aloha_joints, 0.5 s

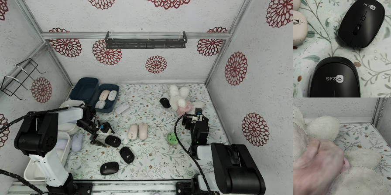R joints -4 86 13 55 7 -2, 361 -346 123, 95 -18 -24, -17 -98 7, 91. L joints -5 111 62 -58 46 110, 250 158 52, -28 -70 -66, -94 34 3, 84. Camera -59 -62 796, 64 0 -77, -1 -100 0
[-0.091, 1.942, 1.080, -1.014, 0.804, 1.920, 0.93, -0.062, 1.493, 0.233, 0.955, 0.120, -0.031, 1.00]

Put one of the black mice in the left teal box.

[-0.120, 1.986, 1.030, -0.864, 0.832, 1.872, 0.93, -0.062, 1.493, 0.233, 0.955, 0.120, -0.031, 1.00]
